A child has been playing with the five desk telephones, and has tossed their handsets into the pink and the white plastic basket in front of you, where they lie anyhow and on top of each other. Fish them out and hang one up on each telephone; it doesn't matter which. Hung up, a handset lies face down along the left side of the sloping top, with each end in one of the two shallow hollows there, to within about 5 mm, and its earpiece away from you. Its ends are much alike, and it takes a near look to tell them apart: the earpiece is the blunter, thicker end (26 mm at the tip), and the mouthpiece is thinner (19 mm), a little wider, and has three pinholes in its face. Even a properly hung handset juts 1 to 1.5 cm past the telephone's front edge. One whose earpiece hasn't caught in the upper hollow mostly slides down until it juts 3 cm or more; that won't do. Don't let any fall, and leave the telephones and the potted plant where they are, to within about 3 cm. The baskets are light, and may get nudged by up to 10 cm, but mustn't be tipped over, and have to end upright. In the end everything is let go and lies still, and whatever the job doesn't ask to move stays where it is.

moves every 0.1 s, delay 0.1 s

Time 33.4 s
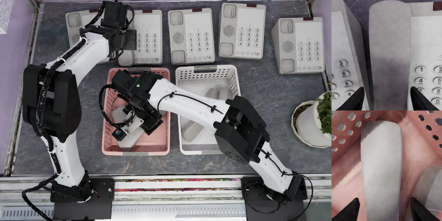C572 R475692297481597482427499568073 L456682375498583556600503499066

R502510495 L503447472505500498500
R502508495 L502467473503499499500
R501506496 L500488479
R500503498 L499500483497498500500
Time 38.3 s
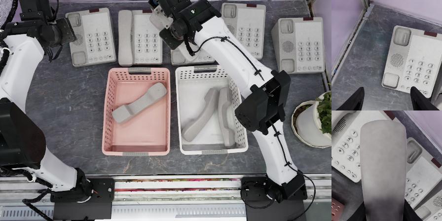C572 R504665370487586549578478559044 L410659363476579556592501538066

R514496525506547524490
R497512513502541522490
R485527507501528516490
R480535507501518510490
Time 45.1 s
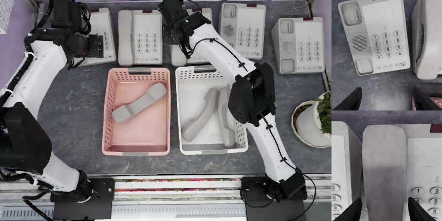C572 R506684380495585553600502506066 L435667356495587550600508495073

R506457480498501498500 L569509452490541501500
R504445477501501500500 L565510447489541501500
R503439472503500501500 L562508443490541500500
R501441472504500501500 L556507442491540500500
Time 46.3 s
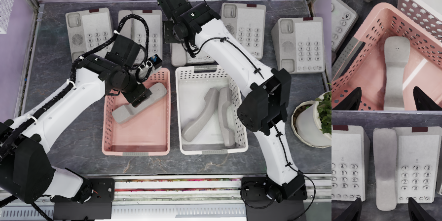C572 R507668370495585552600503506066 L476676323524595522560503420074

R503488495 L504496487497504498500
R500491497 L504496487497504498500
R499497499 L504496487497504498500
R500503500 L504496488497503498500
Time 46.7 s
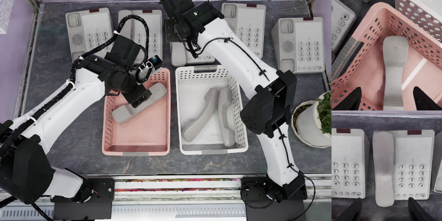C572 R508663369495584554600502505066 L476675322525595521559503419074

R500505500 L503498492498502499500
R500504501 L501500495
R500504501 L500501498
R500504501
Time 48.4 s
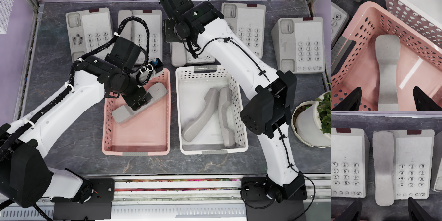C572 R508664369495584553600502505066 L477675320527594520557501418074

L513540512500499500500
L510544508
R500498500 L507539508
R500498500 L505532508
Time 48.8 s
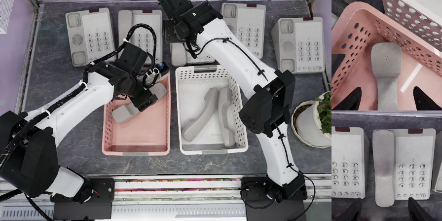C572 R508664369496585553600502505066 L481684322528594519555501417074

L504529509
L502529505499498502500
L499529501497498503500
L498522500497498502500
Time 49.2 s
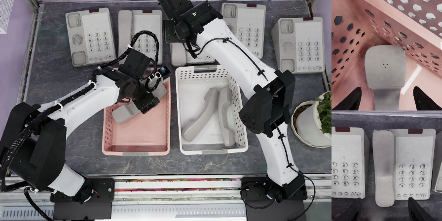C572 R508664369496585553600502505066 L482691322528594519555500417074

L497516500498498502500
L498511501
L498510502
L498510501
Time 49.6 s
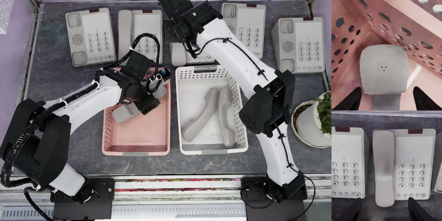C572 R508664369496585553600502505066 L482693322528594519555500417074

L498510501
L498509501
L498505501
L499502500
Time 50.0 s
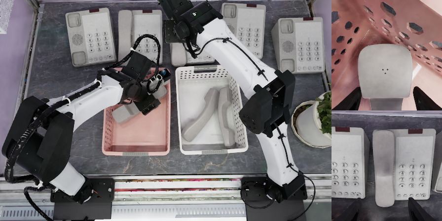C572 R508664369496585553600502505066 L482696322526595518556500417074

hold
hold
hold
hold
L500500500500500500460
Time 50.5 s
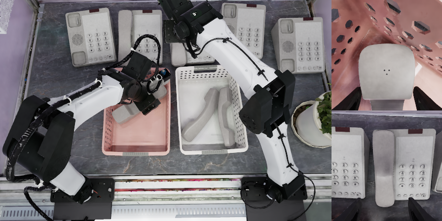C572 R508664369496585553600502505066 L482696323526595518557500418074

L500500500500500500460
L500500500500500500460
L500500500500500500460
L500500500500500500460
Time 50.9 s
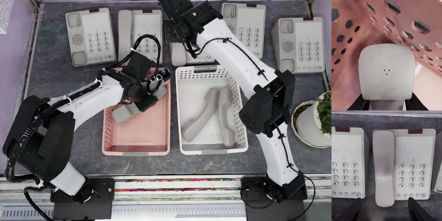C572 R508664369495585553600502505066 L482696323526595518557500418048

L500500500500500500460
R490497507500503513505 L497493497498500501490
R480494514501505525500 L494487494496501502490
R477492521500508539507 L492478491495501503490
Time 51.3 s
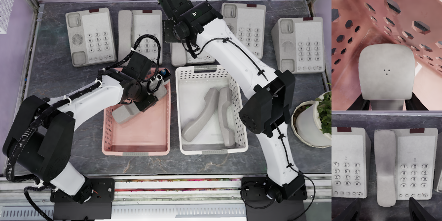C572 R506664369492584553600507505069 L482696322526595517557500418048

R481490527498510547500 L491468490494501503490
R492479528497510554506 L500446501500503498490
R496465530498510559500 L507427510504505493490
R501453522498506561507 L529416529514512483490
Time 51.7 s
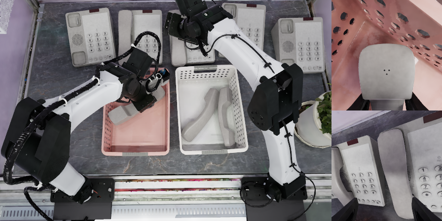C572 R505670375466580549589544490077 L480690320523597512556497418048

R503444516499503562505 L547415541521518474490
R510440502498497561500 L558425542524525471490
R517438490497492560500 L563433541526528469490
R527439473497487555500 L563435539529531469490
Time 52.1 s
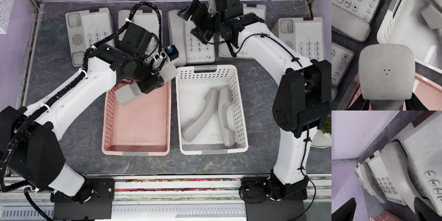C572 R513664380433556549551582476083 L493669332544587523544502410048

R535441461497483550500 L563436538532532469490
R539449448498480541500 L560431533536534470490
R540456441499479534500 L558423531540535469490
R533466442500481525500 L553419524545536469490
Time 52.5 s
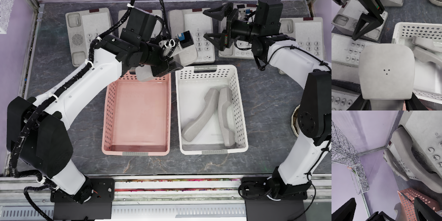C572 R528656370412524540511594467083 L509657341570566525521515403048

R527475446501483518500 L549417518548536469490
R518481459502488512500 L542422510551536470490
R513486469503491507500 L537424504553536470490
R505488480504494504500 L529432496557536471490
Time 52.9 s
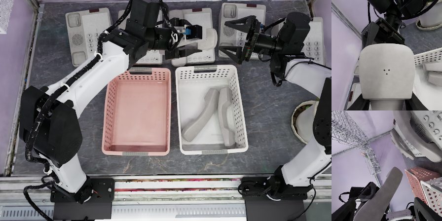C572 R539653357405509530496592462083 L523643347591537519500546411048

R502489487504495502500 L523438490560536472490
R500490491504497501500 L516460487557532475490
R500492493504498501500 L510479487553527477490
R501492494504499501500 L504503488539520483490
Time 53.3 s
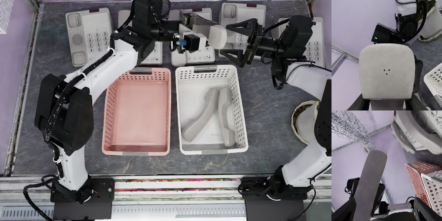C572 R539652354404506527496592462083 L531635347599511500491580441048

R501493495504499500500 L499521489527514489490
R501494496503499500500 L496525490516509494490
R500495498 L495521492511506496490
L496506496509504496490
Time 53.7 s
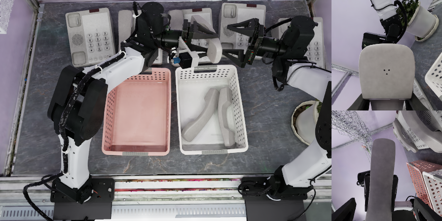C572 R539650353404505526495593464083 L532645344599504489492590457048

L496495498509503496490
L497490500509502496490
L497490500508502497490
L497491500507502497490
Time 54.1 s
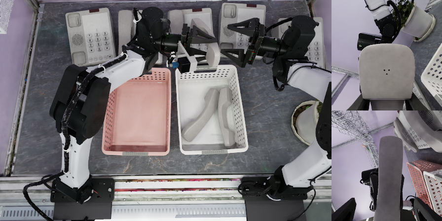C572 R539649353404505526495594465083 L532647343599503488492591460048

L497492500506502497490
L497492501505501498490
L497494501504500498490
L498496502
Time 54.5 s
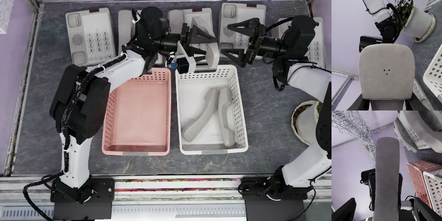C572 R539649353404505526496594465083 L532646343599502486493593463048

L499496501
L500498500
hold
hold
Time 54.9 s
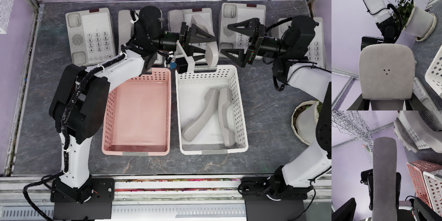C572 R539649353404505526496594465083 L531645343599501486494594465048

hold
R496498507500502502500
R492496514500505503500
R481500518499505504500
R471508520497504503500
R465512518496501503500
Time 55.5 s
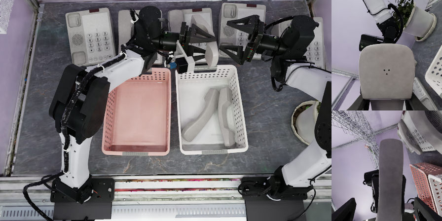C572 R537648355404503528493594467083 L531645343599501486494594465048

R467508517497501502500
R475500516
R480497513501501501500
R488498512
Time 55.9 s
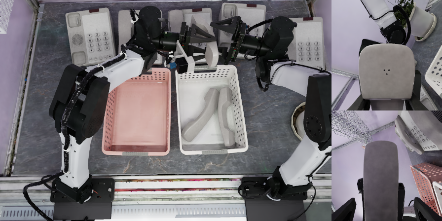C572 R527651356403503526493593463083 L531645343599501486494594465048

R493501511
R496503510
R497504509
R497503508
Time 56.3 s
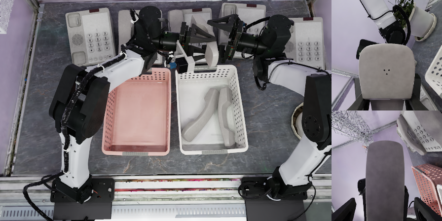C572 R525650357404502526492593464083 L531645343599501486494594465048

R497502506
R498500503
R499498502
hold
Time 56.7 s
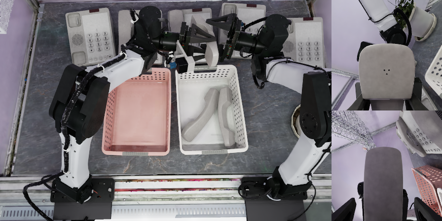C572 R524651359404502527492593463083 L531645343599501486494593465048

hold
hold
hold
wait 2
R500501500500500500460
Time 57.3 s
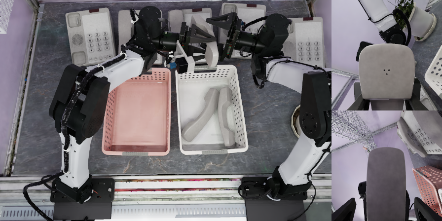C572 R524650359404502527492593464083 L531646343599501486494593465048

R500501500500500500460
R500501500500500500460
R500500500500500500460
R500500500500500500460
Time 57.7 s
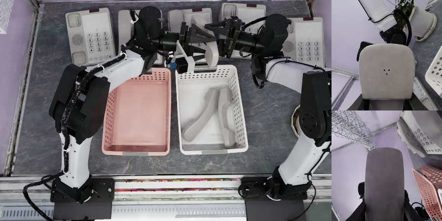C572 R524651359404502527492593464046 L531645343599501487494594465048

R500500500500500500460
L500499500499500500526
L500500500499500500526
L500499500499500500523
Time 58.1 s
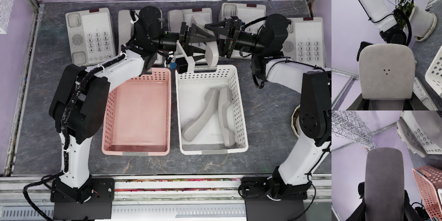C572 R524651359404502527492593463046 L531645343599501487494594465061

hold
R500497499
R500497499
R500497499 L490504503492499503500
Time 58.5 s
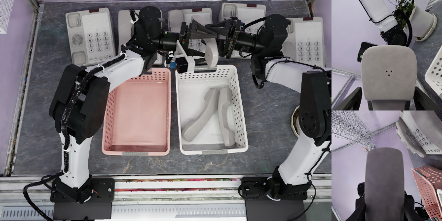C572 R524651359404502527492593463046 L531645343599501487494593464073

R500498499 L480509507484498506500
R510502508506505496490 L482515514469494510500
R519507516511511491490 L487520519456491514500
R535510528519518483490 L503524517447489517500
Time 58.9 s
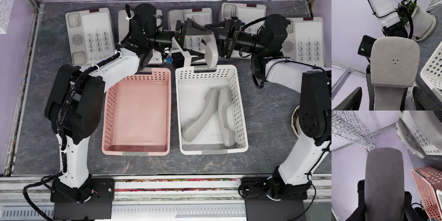C572 R524652360404503528493593465046 L527647346599504490492587451073

R547509536524523477490 L514523515444487519500
R561505540528525470490 L519524511443485521494
R566498539531524464490 L523533503442485523494
R569495533530521458490 L521543496440483525489
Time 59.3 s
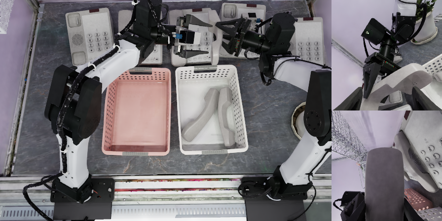C572 R538660370415516550507598480046 L530647351599516498490553416069

R570496527528518454490 L517551493440482528492
R572501519523514451490 L511557488440480530488
R573505512518511449490 L506559483442479532492
R574508504513508446490 L500557474444477534489
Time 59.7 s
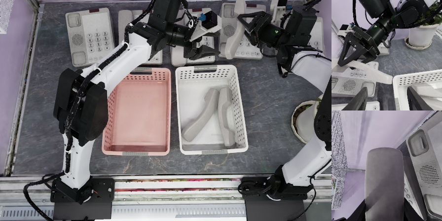C572 R559662379437534570545589498046 L537652348593537500499504400055

R575507498510505445490 L496554469446477535493
R573505491506501445490 L489551462449476537500
R573504487503498445490 L484549458452475539500
R568502485500496449490 L475548453455474542500
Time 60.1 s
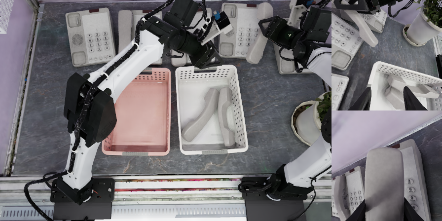C572 R582669379465555576583556498046 L537659340579561496525462411046

R563501484498494454490 L471544449458474544500
R552500487497494462490 L467540449463475543500
R543499491498495469490 L466535450468477542500
R527502494499496480490 L470533457475482535500
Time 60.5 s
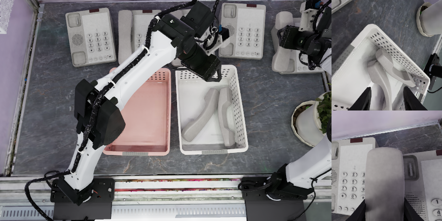C572 R600675375488568572599517500046 L533664326556582487559450437046

R516507496499497488490 L476530465482486529500
R508505498499498494490 L480531473486491522500
R505505498499499497490 L483531479489495517500
R504504498 L486528485491498512500
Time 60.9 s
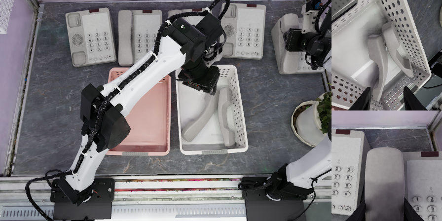C572 R604675374495570571600504503046 L528667317538590481577457453046

R503504498 L489523489493500509500
R502504498 L493516492495501506500
R502504498 L495514493496501505500
R502504498 L495514493496501505500
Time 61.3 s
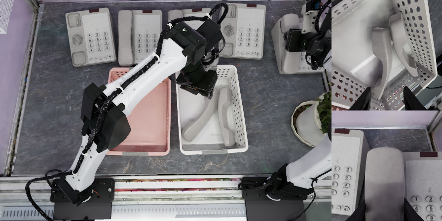C572 R605675374496570571600503503046 L526670315534592479580460455046

R501504499 L495514493496501505500
R500504499 L496512494496501504500
R499504499 L497510495496501504500
R499503499 L498510497497501503500
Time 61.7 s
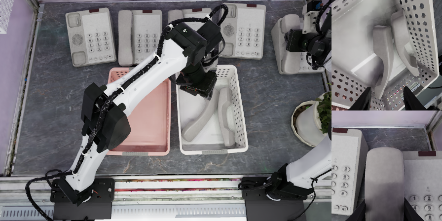C572 R606676374496570571600503503046 L525671315533592478581461456046

R499502499 L499507499
R499501499
L502496501
L502495502
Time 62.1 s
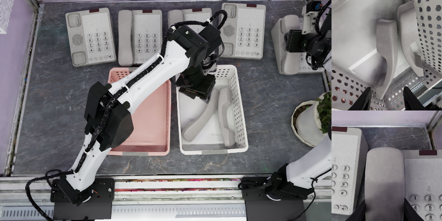C572 R605676374496570571600503503046 L524675314529592475582462457046

L502495502
L502496502
L501497501
hold
hold
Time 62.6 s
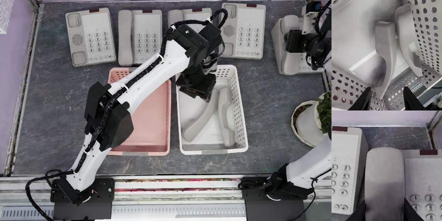C572 R605677374496570571600503503046 L525674314530592475581462456046

R504504504
R508507508501500499490
R508511510
R507511511
R504504511503500499490
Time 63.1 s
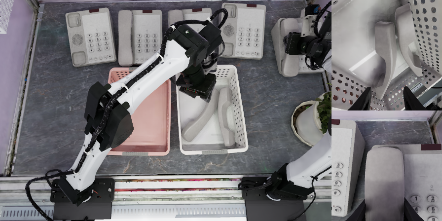C572 R607682374496572569600504503046 L525674314530592475581462456046

R503499511504500499490
R502497509503500499490
R501499507
R501500506
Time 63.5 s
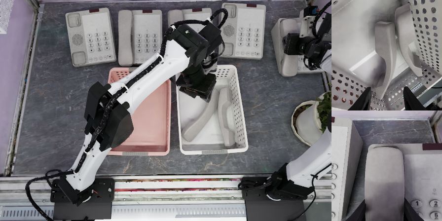C572 R607683375496571570600503503046 L525674314530592475581462456046

R501500505
R501500504
R501500503
R501500503
